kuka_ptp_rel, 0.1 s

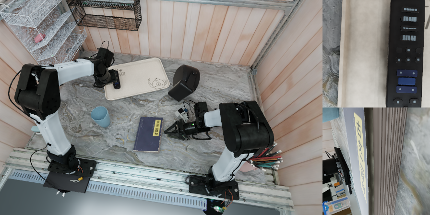R joints 14 101 35 -14 -64 15, 201 -95 38, -16 89 -42, -1 -43 -90, 35. L joints -11 109 77 -34 -14 -33, 445 265 72, 42 17 -89, 42 -91 2, 65. Camera -109 -102 760, 53 7 -85, 14 -99 0

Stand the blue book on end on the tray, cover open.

R: PTP_REL {A1 1.18, A2 -0.15, A3 -0.43, A4 2.43, A5 0.34, A6 2.51}
R: GRIP(34.9)
L: PTP_REL {A1 1.33, A2 -2.78, A3 -2.21, A4 0.92, A5 0.26, A6 1.20}
L: GRIP(64.6)
